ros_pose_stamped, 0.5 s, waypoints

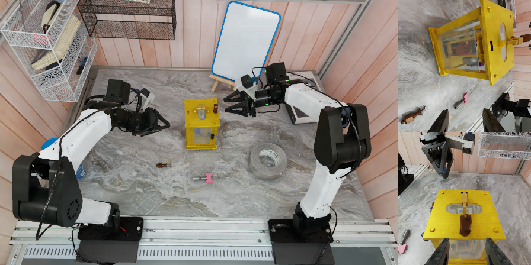R 374 -68 202, -3 96 -27, 100 5 5, 37. L 295 150 174, 26 -71 -65, -12 -69 71, 37. Camera -151 41 839, 54 -2 -84, 1 -100 2
right_pose: {position: {x: 0.3741, y: -0.0676, z: 0.2015}, orientation: {x: -0.540, y: -0.588, z: -0.429, w: 0.424}}
right_gripper: {position: 0.0371}
left_pose: {position: {x: 0.2952, y: 0.1495, z: 0.1744}, orientation: {x: 0.909, y: -0.002, z: 0.142, w: 0.393}}
left_gripper: {position: 0.0370}

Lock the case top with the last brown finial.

right_pose: {position: {x: 0.3732, y: -0.0683, z: 0.2026}, orientation: {x: -0.537, y: -0.582, z: -0.427, w: 0.436}}
right_gripper: {position: 0.0373}
left_pose: {position: {x: 0.2439, y: 0.1895, z: 0.0914}, orientation: {x: 0.817, y: 0.507, z: -0.081, w: 0.262}}
left_gripper: {position: 0.0383}
